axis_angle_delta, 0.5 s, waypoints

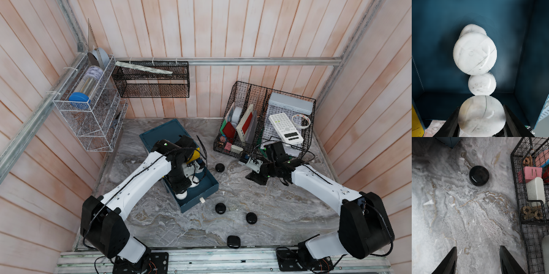R 322 -134 102, 37 46 -81, 88 -46 14, 50. L 234 163 160, 4 -1 -100, -84 -54 -2, 48. Camera -111 66 888, 63 -1 -78, -2 -100 0

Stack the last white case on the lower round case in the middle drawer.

right position: -0.2 0.1 -0.1; rotation: -0.21 -0.07 -0.98 1.8; gripper: 4.9
left position: 0.4 -0.2 -3.8; rotation: 0.17 0.98 0.04 3.3; gripper: 4.4
